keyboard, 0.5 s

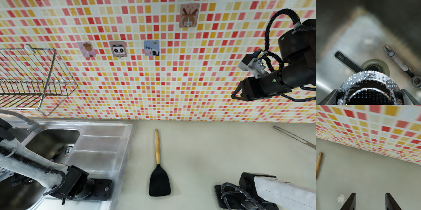R 291 256 318, -18 82 55, 97 7 21, 38. L -633 587 160, -34 94 -9, -60 -14 78, 77. Camera 565, -2 68 73, 100 3 0

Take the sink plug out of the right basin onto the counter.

R> a41 s12 i4 q9 j3 x9 L> d47 r37 w22 i8 e4 x41
